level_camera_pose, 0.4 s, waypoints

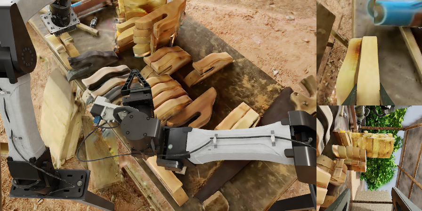R -63 476 328, -13 2 99, -4 -100 1, 63. L -355 576 611, -39 88 28, 76 14 63, 29. Camera 657, -2 88 47, 100 2 0
R484619332487502599496400501063 L411644403461588528576514563029

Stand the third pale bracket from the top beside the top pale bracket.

R484615332485501599497400501063 L411648403462589526576514563000
